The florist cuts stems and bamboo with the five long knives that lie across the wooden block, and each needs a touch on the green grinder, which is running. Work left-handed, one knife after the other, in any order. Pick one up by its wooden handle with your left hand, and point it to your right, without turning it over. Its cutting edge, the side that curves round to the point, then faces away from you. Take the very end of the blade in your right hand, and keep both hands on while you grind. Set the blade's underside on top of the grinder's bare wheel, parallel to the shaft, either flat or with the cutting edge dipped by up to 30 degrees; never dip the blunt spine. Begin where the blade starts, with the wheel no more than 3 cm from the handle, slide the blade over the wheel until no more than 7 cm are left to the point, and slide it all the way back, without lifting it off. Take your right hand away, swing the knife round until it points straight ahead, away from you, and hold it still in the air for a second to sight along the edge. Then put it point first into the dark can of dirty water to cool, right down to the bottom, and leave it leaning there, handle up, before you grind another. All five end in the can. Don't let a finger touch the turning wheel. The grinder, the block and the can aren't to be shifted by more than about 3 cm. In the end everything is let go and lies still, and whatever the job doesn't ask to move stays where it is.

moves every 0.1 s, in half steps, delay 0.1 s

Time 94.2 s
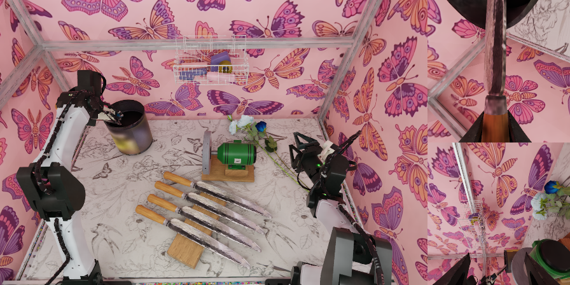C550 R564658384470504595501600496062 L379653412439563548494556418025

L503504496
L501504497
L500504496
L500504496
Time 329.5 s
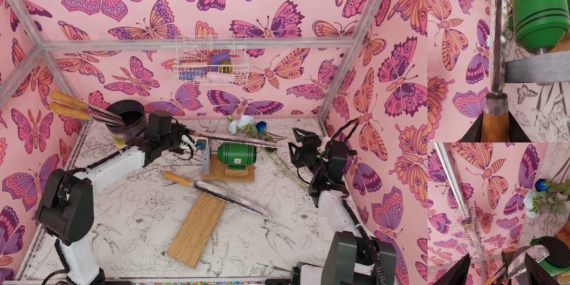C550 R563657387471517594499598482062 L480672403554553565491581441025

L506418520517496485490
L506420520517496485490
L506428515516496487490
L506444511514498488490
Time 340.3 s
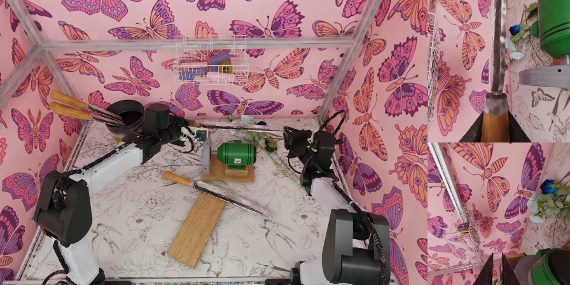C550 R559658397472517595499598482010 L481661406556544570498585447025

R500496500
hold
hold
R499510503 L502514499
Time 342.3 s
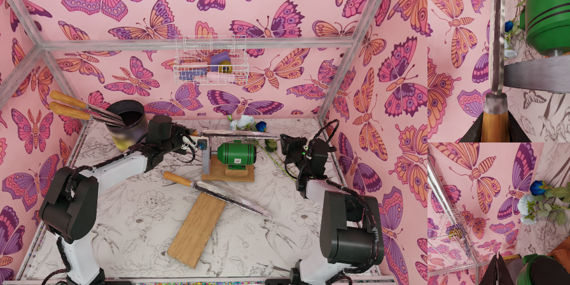C550 R559670399471517594499598482003 L481673406556544570500585447025

hold
hold
hold
hold
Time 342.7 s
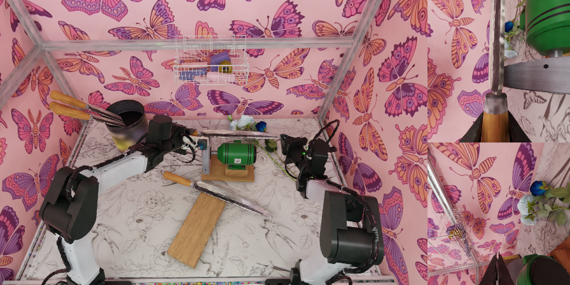C550 R559670399471517594499598482003 L481673406556544571500585447025

hold
hold
hold
hold
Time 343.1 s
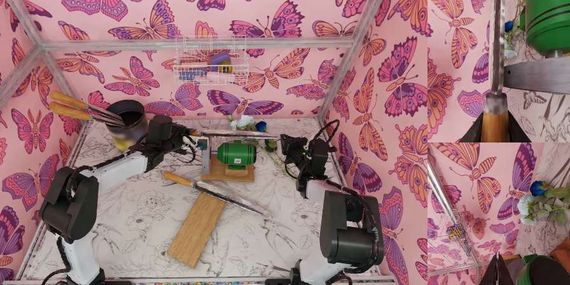C550 R559670399471517594499598482002 L481673406556544571500585447025

hold
hold
hold
hold
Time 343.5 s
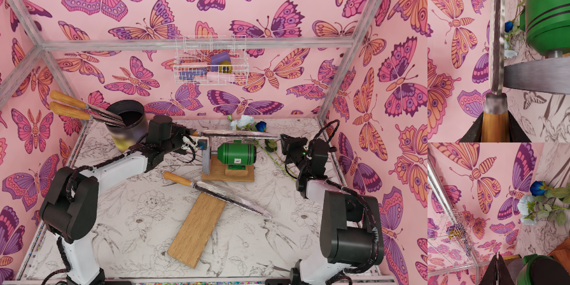C550 R559670399471517594499598482002 L481673406556544571500585447025

hold
hold
hold
hold
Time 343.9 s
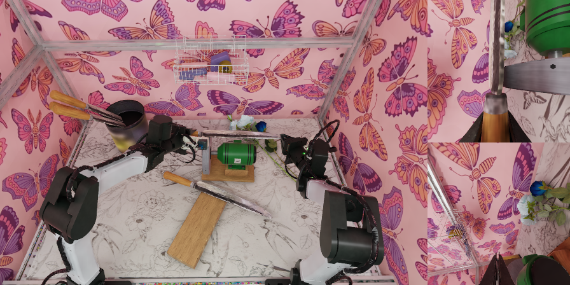C550 R559670399471517594499598482002 L481673406556544571500585447025

hold
hold
hold
hold
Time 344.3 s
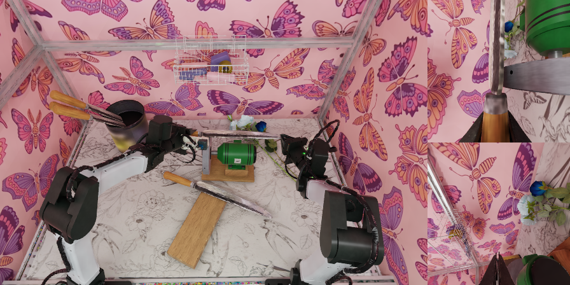C550 R560670399471517594499598482002 L481673406556544571500585447025

hold
hold
hold
hold
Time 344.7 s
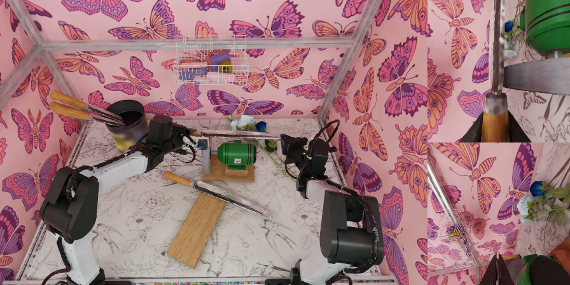C550 R560670399471517594499598482002 L481673406556544571500585447025

hold
hold
hold
hold
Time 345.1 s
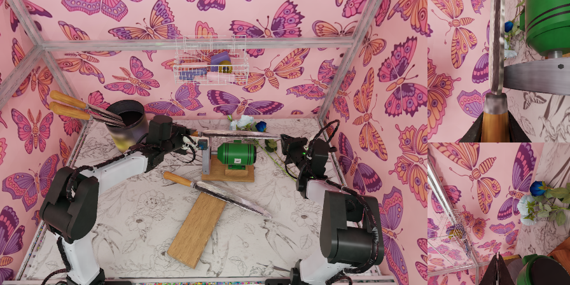C550 R560670399471517594499598482002 L481673406556544571500585447025

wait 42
R501520493489502497498 L499524498493500499490
R500542487477504494498 L498550496485504497490
R502544486473504491498 L495566491480502497490
R500542487473502491498 L494574488477502499490
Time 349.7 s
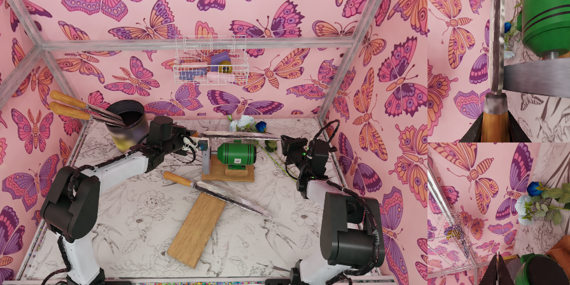C550 R560671398472520594500598480003 L482675405557545569500584445025

R492530493479502490498 L489558488483502498490
R485528497482502491498 L481552490483500498490
R463534499483502493498 L460552489484500499490
R444542500482500496498 L441552490485500501490
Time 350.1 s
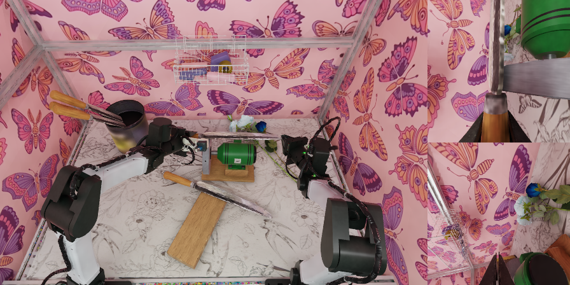C550 R559668397473522594504598479003 L482676405559543568503583445025

R417550500483500498498 L412552487482500505490
R398558499481500498498 L392554479480500506490
R385558499482500500498 L379556475477498508490
R381558501484500499498 L375556472477498508490
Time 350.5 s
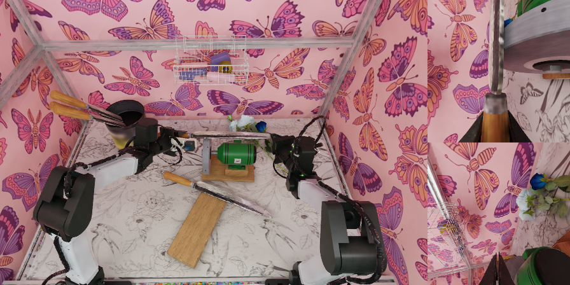C550 R548668398474522594506598479003 L470677407561541568504584446025

R385560504484500499498 L376560470474498507490
R384560506486500498498 L375562468472498508490
R384560506486500498498 L376556470471498506490
R386560505485502497498 L380550472473498505490
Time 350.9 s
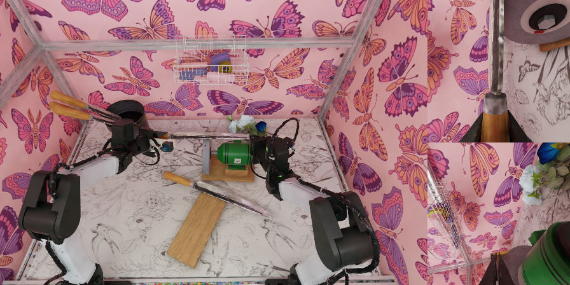C550 R529669399473521594505598479003 L452678407560542569504584446025

R387560504485502497498 L382546473475498504490
R392560504486504494498 L384538477477498503490
R407558503486504494498 L400540477477500503490
R420558503486504494498 L415542479474500502490
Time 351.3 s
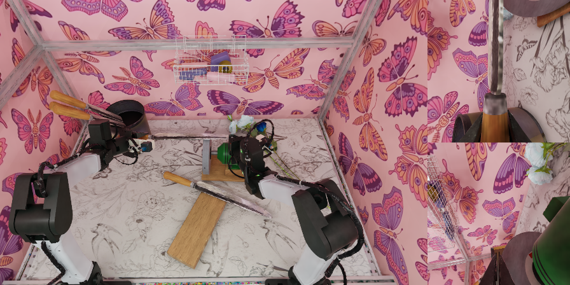C550 R511671399472521594504598479003 L433680407558544569504583444025

R448554504487504498498 L442528483476500506490
R464550505489506501498 L458514488480500508490
R493554504489506506498 L487498489482500514490
R513558502488506506498 L507486492485500515490
